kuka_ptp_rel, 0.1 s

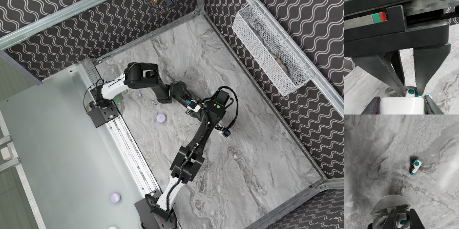R joints 32 130 117 -69 -2 107, 402 -55 86, 9 10 -99, -96 -24 -11, 15. L joints -28 132 55 74 41 19, 405 -28 81, 37 -93 -6, -90 -34 -29, 49. Camera 84 -261 1238, 15 26 -95, 87 -50 0

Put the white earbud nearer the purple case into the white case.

R: PTP_REL {A1 -0.08, A2 -0.03, A3 -0.06, A4 0.00, A5 -0.06, A6 -0.11}
R: GRIP(11.0)
L: PTP_REL {A1 0.00, A2 0.00, A3 0.00, A4 -0.01, A5 0.05, A6 0.00}
L: GRIP(5.6)
